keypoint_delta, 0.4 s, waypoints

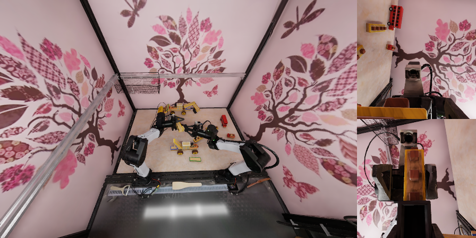R 68 644 441, -93 1 36, -6 98 -17, 31. L 32 642 502, 96 13 24, 9 -98 17, 58. Camera 871, 0 77 64, 100 0 0

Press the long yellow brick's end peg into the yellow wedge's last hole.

R501500501498530495501469506 L500498501496542492504457508
